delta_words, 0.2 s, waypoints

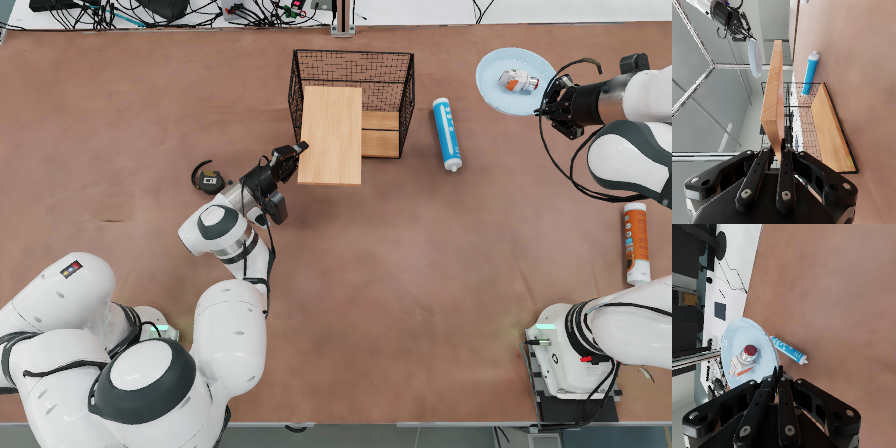R 430 727 523, -25 83 49, 38 55 -74, 4. L -93 863 519, 70 5 71, -5 100 -3, 13. Camera 1038, -1 94 35, 100 1 0

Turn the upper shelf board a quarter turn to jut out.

R right 0 tipaway 0 close 4 L left 6 down 5 away 24 tipaway 2 cw 2 tipright 3 close 13
